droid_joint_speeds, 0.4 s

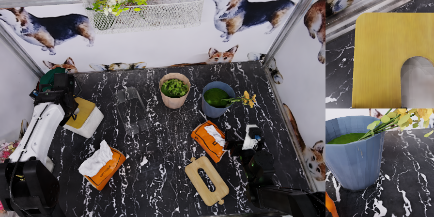R joints 0 86 7 64 3 3, 344 -306 93, 97 -3 -25, -4 -100 -4, 93. L joints 0 119 102 -56 -30 -56, 460 391 131, 24 51 -82, 88 -47 -3, 41. Camera 79 5 843, 47 -2 -88, -8 -100 -2

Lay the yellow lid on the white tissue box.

[0.00, 0.00, 0.00, 0.00, 0.00, 0.00, 0.00, 0.01, 0.01, 0.01, 0.01, 0.00, 0.01, 1.00]
